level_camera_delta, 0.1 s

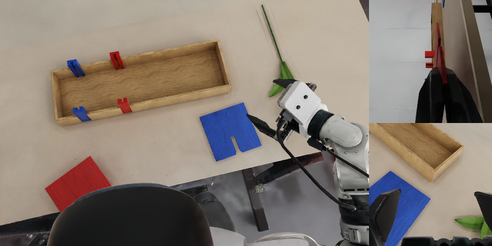R 155 588 222, -62 53 57, 58 -18 79, 81. L -199 640 7, 64 2 77, -2 100 -1, 3. Camera 682, 0 96 29, 100 0 0

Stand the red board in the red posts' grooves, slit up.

R500500500 L501497501501500499497
